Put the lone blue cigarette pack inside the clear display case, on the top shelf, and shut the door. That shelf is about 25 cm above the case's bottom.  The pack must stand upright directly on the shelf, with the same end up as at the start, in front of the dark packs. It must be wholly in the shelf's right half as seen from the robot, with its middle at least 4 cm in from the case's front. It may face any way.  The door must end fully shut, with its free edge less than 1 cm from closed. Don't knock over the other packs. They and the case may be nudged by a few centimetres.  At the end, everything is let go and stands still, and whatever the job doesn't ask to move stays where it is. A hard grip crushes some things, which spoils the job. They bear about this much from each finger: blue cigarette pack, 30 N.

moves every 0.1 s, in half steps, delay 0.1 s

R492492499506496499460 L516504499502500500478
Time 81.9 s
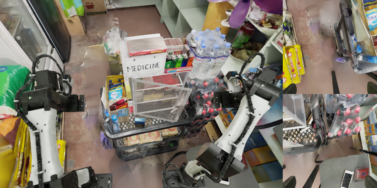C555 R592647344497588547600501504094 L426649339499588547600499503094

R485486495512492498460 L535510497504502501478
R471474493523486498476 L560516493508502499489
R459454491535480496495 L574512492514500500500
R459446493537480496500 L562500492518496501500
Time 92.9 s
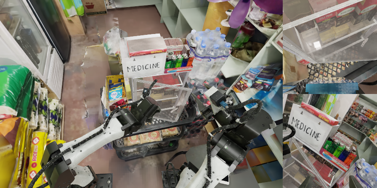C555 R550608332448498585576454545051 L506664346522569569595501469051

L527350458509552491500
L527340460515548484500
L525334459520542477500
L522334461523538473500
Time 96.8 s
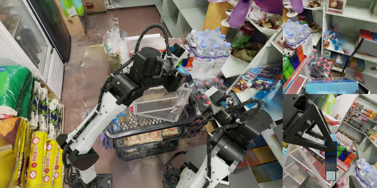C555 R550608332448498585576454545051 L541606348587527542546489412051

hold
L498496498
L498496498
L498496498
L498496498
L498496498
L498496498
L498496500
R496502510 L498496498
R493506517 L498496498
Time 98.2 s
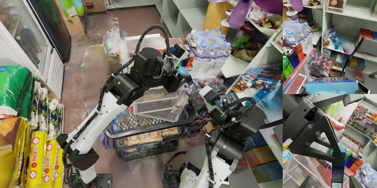C555 R544607333443497582573453549051 L541606348587528542546489412051

R518526553495512505500 L498496500
R512526551495510503500 L498496500
R515524543495512503500
R516522539498512502500
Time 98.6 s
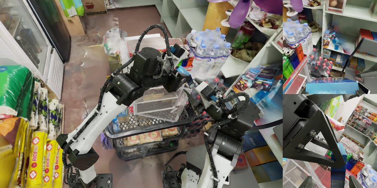C555 R543608337444497583575455549051 L541605348587527542546489412051

R514520537498510502500
R510522540498508502500
R509524542498508502500
R510522540498508502500
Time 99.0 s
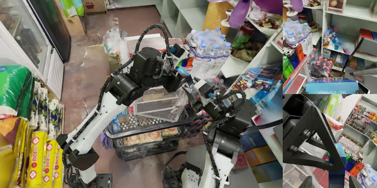C555 R542609340445497583575455548051 L541605348587527542546489412051

R513520532498508500500
R516518527498508500500
R515518523498506500500
R513516520
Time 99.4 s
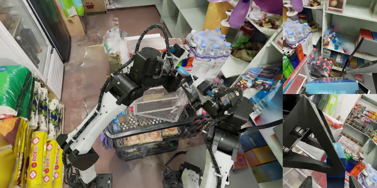C555 R543609341446497584576455547051 L541605348587527542546489412051

R513516520
R513516520
R510516516
R506512511
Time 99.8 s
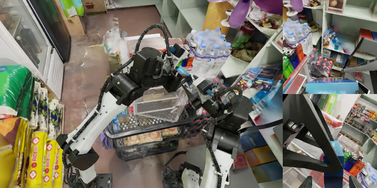C555 R544611343447498585577456547051 L541605348587527542546489412051

R503504505
hold
hold
hold
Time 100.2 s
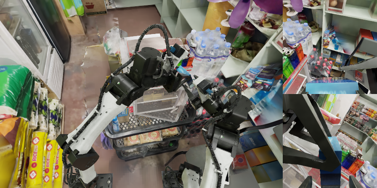C555 R544611344448498585577455546050 L541605348587527542546489412051

R498500500500500500495
R498500498500500500495
R498500500500500500494
R498500498500500500494
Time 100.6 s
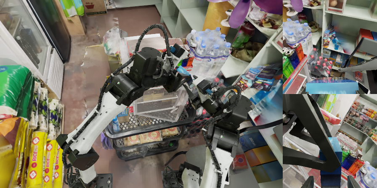C555 R544611344448498585577455546044 L541605348587527542546489412051

R500500498500500500494
R500500498500500500494
R500500498500500500494
R500500498500500500494
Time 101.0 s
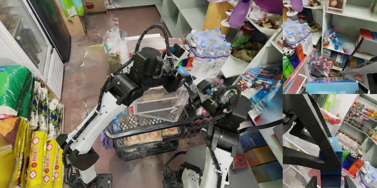C555 R544611344448498585577455546035 L541605348587527542546489412051

R500500498500500500494
R500500500500500500494
R500500500500500500494
R500500500500500500494
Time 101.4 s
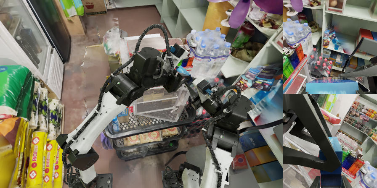C555 R544611344448498585577455546026 L541605348587527542546489412051

R500500500500500500494
R500500500500500500494
R500500500500500500494
R500500500500500500494
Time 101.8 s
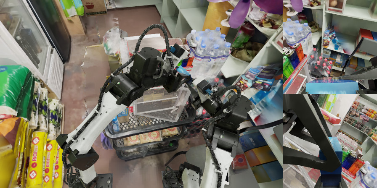C555 R544611344448498585577455546018 L541605348587527542546489412051

hold
hold
hold
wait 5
L500502500500500500521
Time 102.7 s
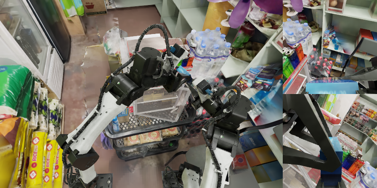C555 R544611344448498585577455546017 L541605348587527542546489412051

L500500500500500500521
L500500500500500500512
hold
hold
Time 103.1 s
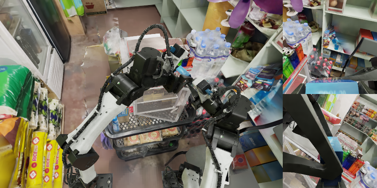C555 R544611344448498585577455546017 L541605348587527542546489412071

hold
L487498494
L474494488
L448490473500498500500
L428488458500496502500
L440486458
R513502506497498508500 L450512456504486503500
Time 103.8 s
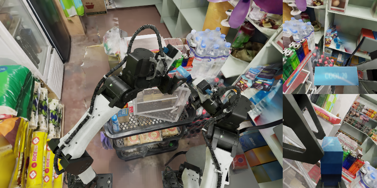C555 R544611344448498585577455546017 L532602344586526545548490413071

R526504514496498514500 L460556459503474507500
R522502512496496512500 L474566475499474508500
R537506522493492519500 L483552479506468503500
R550506528492488527500 L480540487511460498500
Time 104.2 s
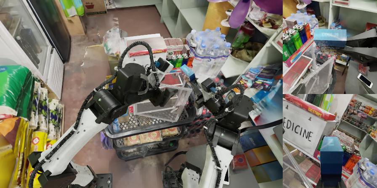C555 R549612347450497586580462545017 L527610338580530553557494418071

R543504523494490523500 L480538487509464497500
R545508525494486527500 L478538486509460493500
R545506525493484529500 L475542494511452492500
R532496513499486520500 L476540496509460493500
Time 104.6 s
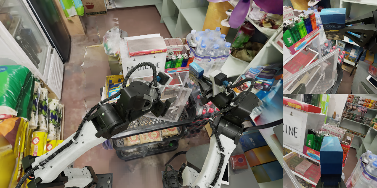C555 R560616354450494586585479548017 L525620334569530566569500428071

R524510512497484518500 L486546500509460491500
R513524508497482516500 L489552508510456489500
R513530508498484512500 L487554506510460489500
R509542508496486510500 L499560506508464487500
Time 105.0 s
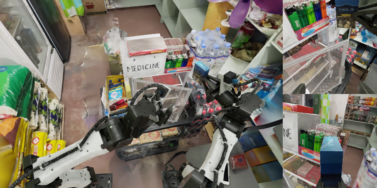C555 R564620357446491584584490553017 L525631332557529577579505439071

R501546504499486506500 L504558515510464485500
R496540499500488502500 L508552515508468485500
R495546503500488502500 L518566517508470487500
R495548503500488502500 L525582520508470487500
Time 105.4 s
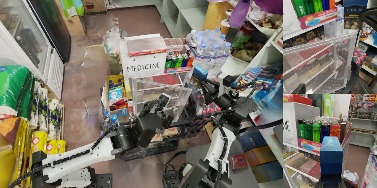C555 R564628358442490581582495557017 L525637334547522586587504451071

R495548503500488502500 L524582516506474491500
R495548505497488504500 L522582514506476491500
R493542503500488502500 L518568511506478489500
R491538503500490500500 L517564509506478489500
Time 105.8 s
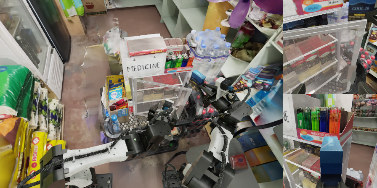C555 R565636359440490579580499560017 L529648336538518591592505461071

R494534501500490500500 L515562506504482490500
R492530501500490500500 L508548501503486492500
R492530501498490500500 L498534498501490494500
R492530501498492500500 L497526495499494496500
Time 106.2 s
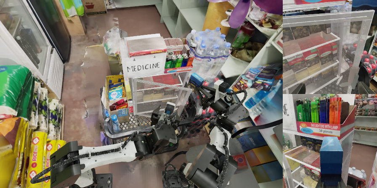C555 R565641360438489578578500562017 L531653338532514594594503467071

R492528501498492500500 L497528493
R491526503498492502500 L499532494
R491528505496492501500 L499532494
R491526503496492501500 L501530494
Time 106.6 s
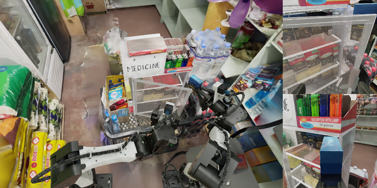C555 R565644360437489577577501564017 L531653338532513594595501468071

R492524501498492502500 L501524496
R494520501498494502500 L502516498
R494516501496494501500 L500506500
R494508501
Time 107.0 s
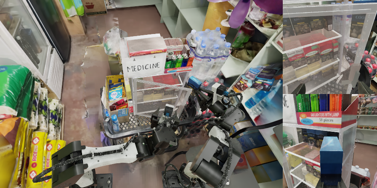C555 R565646360436489576576502565017 L531656337531515594595501468071

R494508501
R494508501
R494506501
R496506501
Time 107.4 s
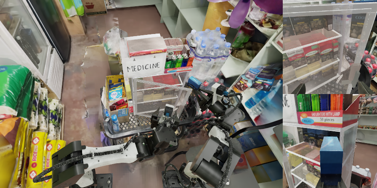C555 R564646360435489575575502566017 L531656337531515594595501469071

R498506502
R500506502
R502504502
R502504502
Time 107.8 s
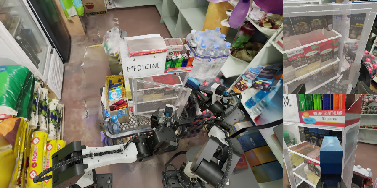C555 R563646360434490574575502566017 L531656337531515594595501469071

R502502502
hold
hold
hold
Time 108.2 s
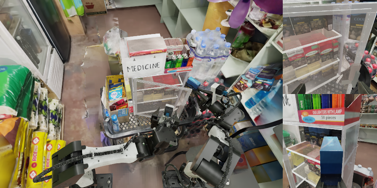C555 R564647360434490574575503566017 L531656337531515594595501469071

hold
hold
hold
R497498504
R495500505502498498500
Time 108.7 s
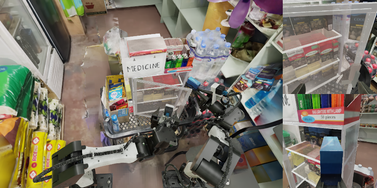C555 R563647360434490574575503567017 L531656337531515594595501469071

R491500509500494498500
R490500511500494498500
R489494508503494496500
R489490508503492494500
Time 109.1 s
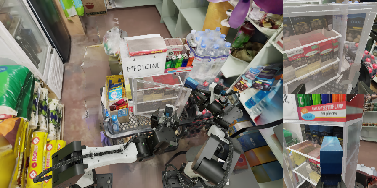C555 R561648361432491573572505569017 L531656337531515594595501469071

R488490510503492494500
R490492511503492494500
R488494510503490496500
R488494510501490496500
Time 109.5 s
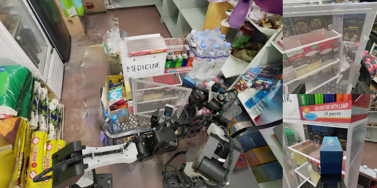C555 R560648363429492570570504572017 L531656337531515594595501469071

R488492510503490496500
R487486508503490494500
R486488510503490494500
R489488508503490494500
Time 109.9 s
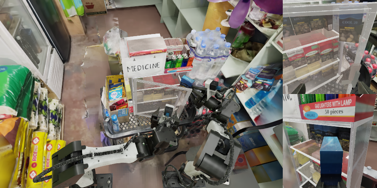C555 R557648365425493566566504575017 L531656337531515594595501469071

R488492510503490496500
R490494511500490498500
R490494511500490498500
R488488510503490496500
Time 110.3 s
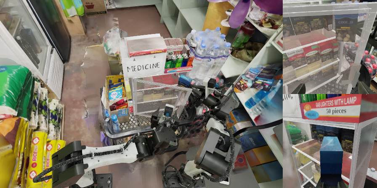C555 R556649367422493563563504578017 L531656337531515594595501469071

R488488510505490497500
R489488508502490498500
R490490511502490498500
R489486508505490497500
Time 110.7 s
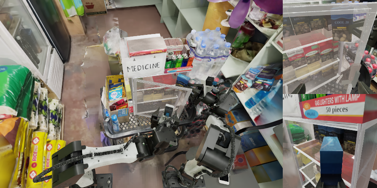C555 R554649369420494559559506581017 L531656337531515594595501469071

R489482508507492497500
R487484508507492497500
R489486508507492497500
R491486509507492497500
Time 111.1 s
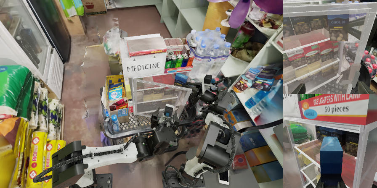C555 R552649370417494556556505583017 L531656337531515594595501469071

R489486508507494497500
R489484508507494497500
R489484508505494497500
R490486511504494499500
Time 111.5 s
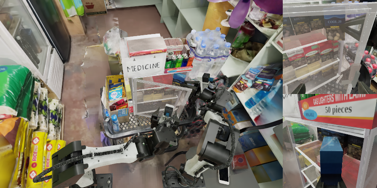C555 R550648372416494553553504585017 L531656337531515594595501469071

R490490513
R490494513
R488492510
R490490513
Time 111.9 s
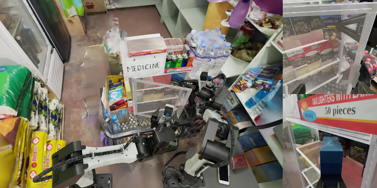C555 R548649373414494551551504586017 L531656337531515594595501469071

R492490513
R491488517504506501500
R493486517506510501500
R493486517506512501500
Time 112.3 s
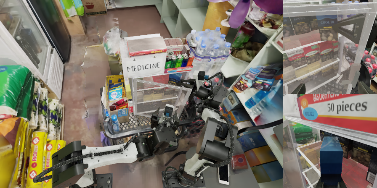C555 R545649374414494550550504587017 L531656337531515594595501469071

R491484517506514503500
R492484515506516503500
R490484513505516505500
R492484511505520505500
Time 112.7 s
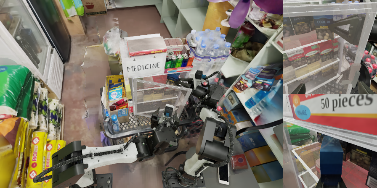C555 R543650377415493553553504585017 L531656337531515594595501469071

R492484509507522505500
R493484507508522503500
R493484507508522503500
R495484507508522503500
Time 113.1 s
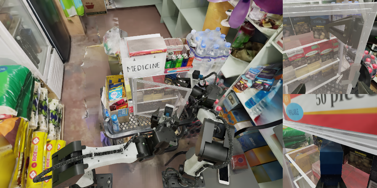C555 R541650379419491559558504581017 L531656337531515594595501469071

R497484508508522503500
R497482508508522503500
R497484508508524501500
R497482508508522501500
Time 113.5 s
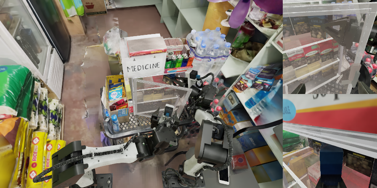C555 R539650381424490564564504577017 L531656337531515594595501469071

R499488504506520501500
R504494503506516501500
R506500499504514501500
R507504497504510501500
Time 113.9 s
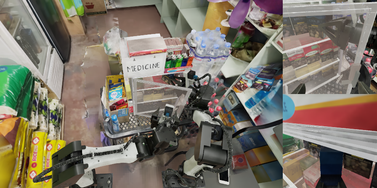C555 R538650382427489568568503573017 L531656337531515594595501469071

R507504495504508501500
R507504495504508501500
R507504495502508500500
R507504495502506500500
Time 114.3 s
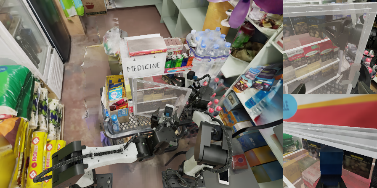C555 R538650382428488569569502572017 L531656337531515594595501469071

R507504495500506500500
R507504495500506500500
R507504497
R505504497
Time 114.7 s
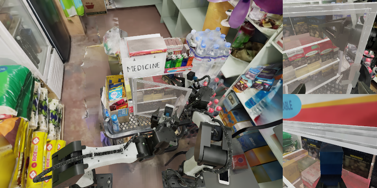C555 R538650382430488570570501571017 L531656337531515594595501469071

R502504498
R500504498
R500504498
R500504500498500502512
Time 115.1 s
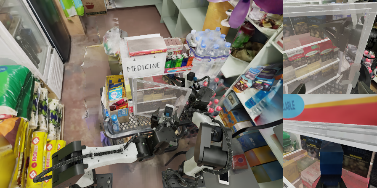C555 R538650382430487570571501571017 L531656337531515594595501469071

R500504500498500502512
R500500500500498502507
R500488502
R500486502
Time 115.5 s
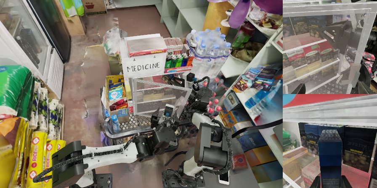C555 R538653381430489571571504570028 L531656337531515594595501469071

R500486500
R500486502
R500486502506500499500
R502488498506496499500
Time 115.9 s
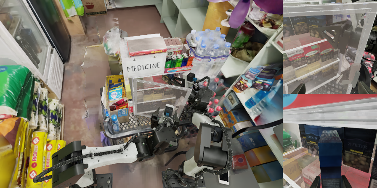C555 R538652381430489571571504570028 L531656337531515594595501469071

R507490495504492499500
R509492491502488498500
R510494489502486498500
R508494487501484496500
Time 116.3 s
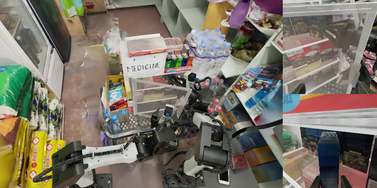C555 R540652380429488569569503572028 L531656337531515594595501469071

R506494487501482496500
R504494490501486496500
R501496494500490498500
R499500496498494498500
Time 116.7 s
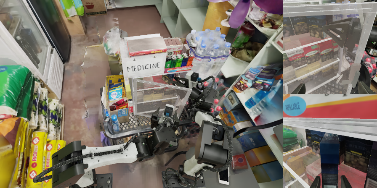C555 R541651379424488564564502576028 L531656337531515594595501469071

hold
hold
hold
hold
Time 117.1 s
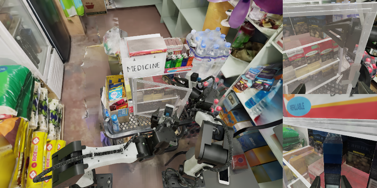C555 R540651378423489563563502577028 L531656337531515594595501469071

hold
R500504502
R500504502
hold
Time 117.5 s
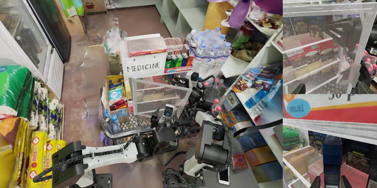C555 R541651379423489563563503578028 L531656337531515594595501469071

hold
hold
hold
hold
